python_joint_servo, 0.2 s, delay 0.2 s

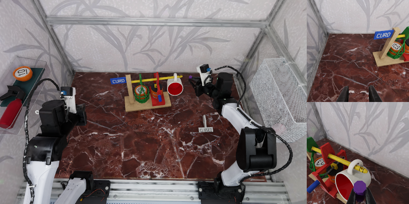R joints 4 93 63 13 -36 -8, 469 -179 255, 74 63 -24, 64 -76 -5, 14. L joints -2 43 64 -50 -1 -1, 246 302 334, 87 0 -49, 0 -100 0, 28. Camera -146 6 945, 57 0 -82, 2 -100 1
right.servo_j([0.063, 1.628, 1.091, 0.221, -0.636, -0.140])
right.gripper.move(0.014)
left.servo_j([-0.027, 0.754, 1.120, -0.872, -0.026, -0.026])
left.gripper.move(0.028)

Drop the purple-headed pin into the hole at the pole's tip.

right.servo_j([0.061, 1.608, 1.087, 0.289, -0.628, -0.133])
right.gripper.move(0.000)
